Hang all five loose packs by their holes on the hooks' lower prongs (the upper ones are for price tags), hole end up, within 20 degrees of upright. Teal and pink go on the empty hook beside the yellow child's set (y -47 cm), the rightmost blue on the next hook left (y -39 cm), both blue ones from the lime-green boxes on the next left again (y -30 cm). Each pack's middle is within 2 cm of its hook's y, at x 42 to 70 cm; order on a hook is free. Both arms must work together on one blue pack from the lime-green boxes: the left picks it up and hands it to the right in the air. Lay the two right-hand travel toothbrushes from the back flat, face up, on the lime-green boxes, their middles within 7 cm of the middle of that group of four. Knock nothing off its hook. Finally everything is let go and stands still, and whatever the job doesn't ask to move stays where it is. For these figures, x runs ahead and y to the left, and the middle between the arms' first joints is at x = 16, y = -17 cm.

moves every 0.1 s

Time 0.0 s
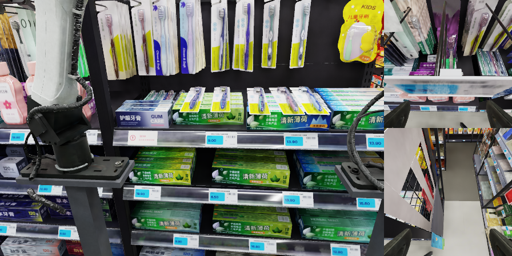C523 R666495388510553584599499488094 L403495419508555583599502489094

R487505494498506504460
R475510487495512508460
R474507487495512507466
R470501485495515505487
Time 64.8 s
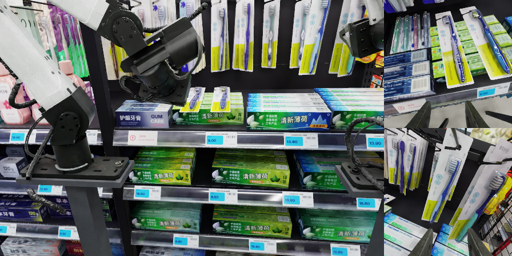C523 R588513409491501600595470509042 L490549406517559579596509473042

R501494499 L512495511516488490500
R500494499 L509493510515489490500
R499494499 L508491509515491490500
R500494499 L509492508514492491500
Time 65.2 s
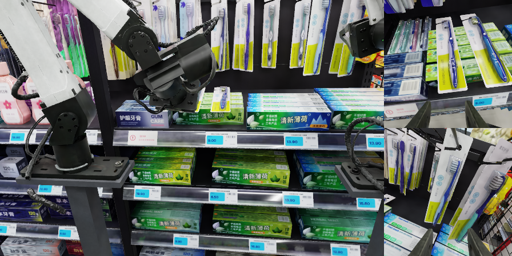C523 R588513409491501600595470509042 L494551407514553584598507479042

R501494499 L508492508514492492500
R500494499 L507492507513492493500
R500494499 L507492506513493493500
R500494499 L508490506513493492500
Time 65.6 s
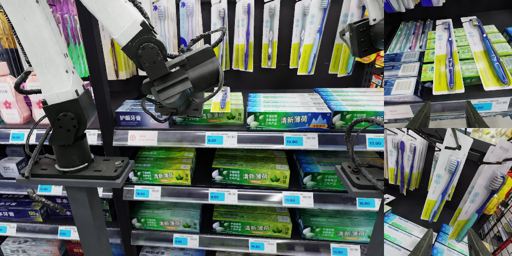C523 R588513409491501600595470509042 L495554407512548587598506483042

R500494499 L508487506512494492500
R500494499 L506485506511495493500
R501494499 L505483506510496493500
R500494499 L504484505509496494500
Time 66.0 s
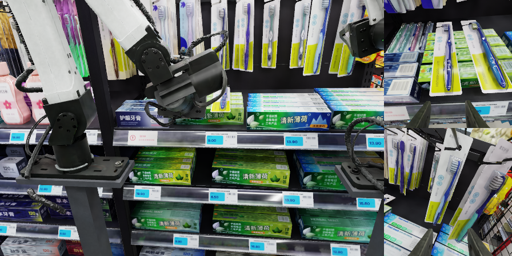C523 R588513409491501600595470509042 L496554408512545588599504484042

R500494499 L503485505508497495500
R500494499 L502486505508497496500
R501494499 L502486505508497496500
R500494499 L501486505508497497500
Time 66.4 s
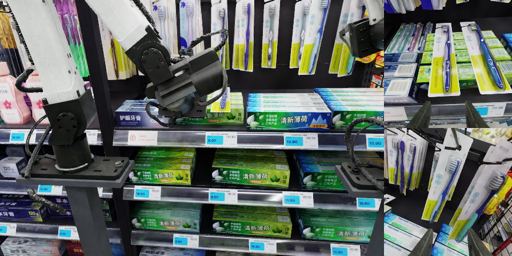C523 R588513409491501600595470509042 L497554408513545588599503485042

R500494499 L501486505508497497500
R500494499 L501486504508497498500
R500494499 L501486504508497498500
R500494499 L501486505508497498500
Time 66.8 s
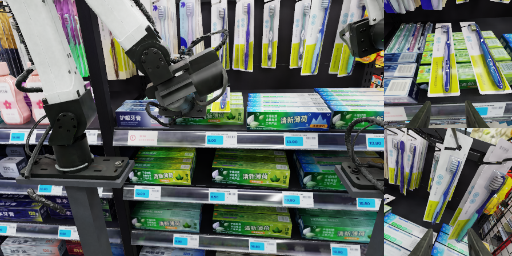C523 R588513409491501600595470509042 L497554408513545588599503485042

R500494499 L501486505508497498500
R501494499 L501486505508497498500
R501494499 L501486505508497498500
R500494499 L501486505508497498500
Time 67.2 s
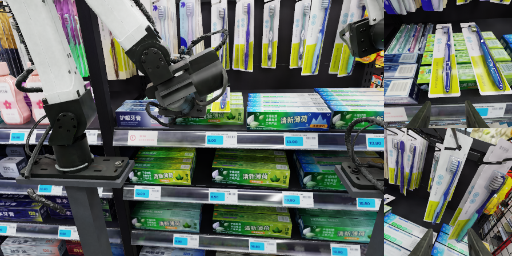C523 R588513409491501600595470509042 L497553408512544589599503485042

R500494499 L501488504507497498500
R501494499 L501490503506497498500
R500494499 L501493502504498498500
R500494499 L500496501503498499500
